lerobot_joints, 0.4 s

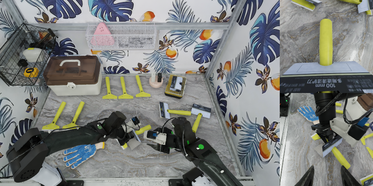R joints 28 41 34 -33 -31 -44, 171 -115 172, 33 76 -56, 94 -20 29, 50. L joints -51 91 52 -11 10 8, 234 -26 79, 25 -59 -77, -89 -46 6, 23. Camera -128 -61 883, 62 -1 -78, -1 -100 0
{"right_j1.pos": 28.3, "right_j2.pos": 41.0, "right_j3.pos": 33.5, "right_j4.pos": -32.8, "right_j5.pos": -30.6, "right_j6.pos": -44.2, "right_grip.pos": 54, "left_j1.pos": -50.6, "left_j2.pos": 91.0, "left_j3.pos": 51.5, "left_j4.pos": -11.4, "left_j5.pos": 10.2, "left_j6.pos": 7.7, "left_grip.pos": 25}

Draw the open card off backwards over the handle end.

{"right_j1.pos": 52.9, "right_j2.pos": 45.3, "right_j3.pos": 30.0, "right_j4.pos": -9.0, "right_j5.pos": 13.8, "right_j6.pos": -21.7, "right_grip.pos": 54, "left_j1.pos": -48.0, "left_j2.pos": 86.8, "left_j3.pos": 55.0, "left_j4.pos": -11.7, "left_j5.pos": -1.2, "left_j6.pos": -1.4, "left_grip.pos": 0}
